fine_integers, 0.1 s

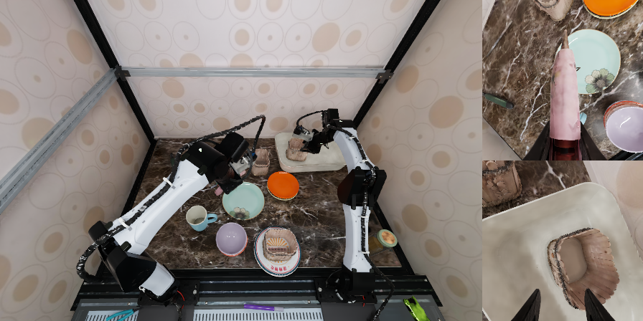R 575 -257 135, 41 34 -84, 88 -40 26, 44. L 301 97 257, 42 -12 -90, -76 -60 -27, 23. Camera -57 66 794, 64 -2 -77, -1 -100 1
57534,-25700,13526,-24427,-16854,-8598,4407,30111,9652,25657,-26451,13660,-6639,2325

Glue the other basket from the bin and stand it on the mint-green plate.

57453,-25710,13437,-24372,-16601,-8548,4446,30119,9656,25657,-26452,13658,-6642,0
